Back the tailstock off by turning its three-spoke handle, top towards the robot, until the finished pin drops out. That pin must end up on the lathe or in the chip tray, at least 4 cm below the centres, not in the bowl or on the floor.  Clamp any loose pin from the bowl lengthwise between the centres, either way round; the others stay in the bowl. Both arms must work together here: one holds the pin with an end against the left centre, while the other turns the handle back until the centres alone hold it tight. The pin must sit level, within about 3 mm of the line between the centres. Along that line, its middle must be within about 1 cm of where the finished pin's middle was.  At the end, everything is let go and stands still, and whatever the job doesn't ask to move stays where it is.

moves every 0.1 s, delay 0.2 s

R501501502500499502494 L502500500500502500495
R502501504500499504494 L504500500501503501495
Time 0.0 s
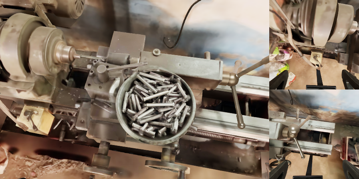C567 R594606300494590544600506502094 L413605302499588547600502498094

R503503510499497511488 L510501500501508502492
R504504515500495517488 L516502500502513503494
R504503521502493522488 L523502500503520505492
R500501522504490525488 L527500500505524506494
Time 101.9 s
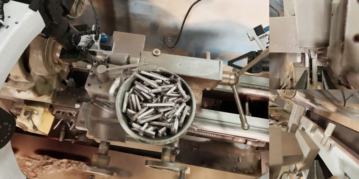C567 R577660338411542518546581537000 L466640332538592501480510402026

R532489493505505487500 L494471499
R538483492508506484500 L492468497500500500500
R540475493511506484500 L490475494499500500500
R535470496513505485500 L489486493497500500500
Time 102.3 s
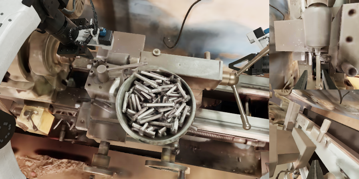C567 R582662336415549519553578534000 L466630333540591507480516403026

R526469500514503488500 L490490494
R524468501516503489500 L492485496501501499500
R526465500517503490500 L493481497503501498500
R524466501517503491500 L493485496503501498500
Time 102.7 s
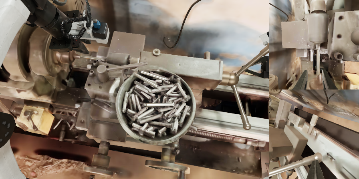C567 R590660334422558524562570534000 L464625332540591508481517403026

R521466503516503492500 L494483497503501497500
R514470504514501494500 L495486497502501498500
R509473504513500495500 L497491498
R508474504512500496500 L498495498
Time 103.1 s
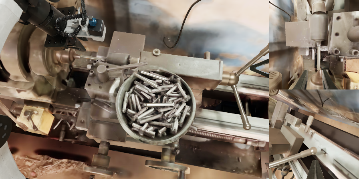C567 R595658333426560530567565536000 L463621332541591511482520404026

R507474504511501496500 L498496498
R507473504511501497500 L498497498
R507473504511501497500 L498497498
R507473504511501497500 L498497499
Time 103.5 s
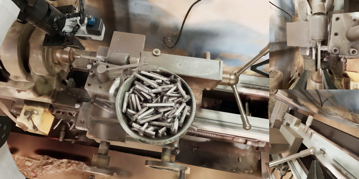C567 R595658333426561530568564537000 L463621332541591511482520404026

R507473504511501497500 L498497499
R507473504511501497500 L498497499
R507472504511501497500 L498497499
R507472504511501497500 L498497499
R507472504511501497500 L498498499
R507472504511501497500
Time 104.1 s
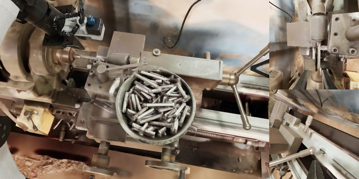C567 R596658333426561530568564537000 L462620332541590512481521404026

R507472504511501497500
R506474504510500498500
R503482503507500499500 L501502501
R500491503504499501500 L501502501
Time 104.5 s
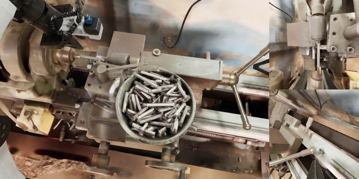C567 R597653334429561534570560539000 L462619331542590511481520404026

R499494503503499501500 L500502501
R499494503503499502500 L500502501
R499494503503499502500 L500502501
R499494503503500502500 L500502501
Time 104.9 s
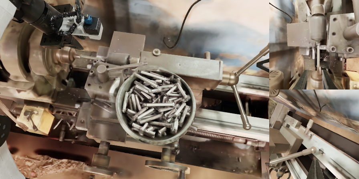C567 R598653334429561535570558541000 L462619331542590511481520404026

R499494503502500502500 L500502501
R498494503 L500502501
R498494503 L500502501
R499494503502500502500 L500502501
R499494503502500502500 L500502501
R499494503502500502500 L500502501
R499494503502500502500 L500502501
R499494503502500502500 L500502501
R499494503 L501502501
R499495503 L500502501
R499496503 L500502501
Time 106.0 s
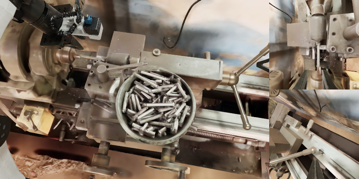C567 R598652334429561535570559541000 L462619331542590511481520404026

R500496502 L500502501
R500497502 L500502501
R500497502 L501502501
R501497502 L500502501
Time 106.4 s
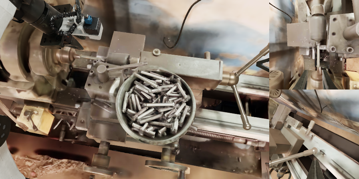C567 R597652334428560535569559541000 L462619331542590511481520404026

R501497502 L500502501
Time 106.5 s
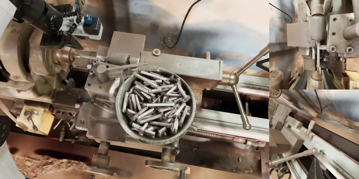C567 R597652334428560535569559541000 L462619331542590511481520404026

done
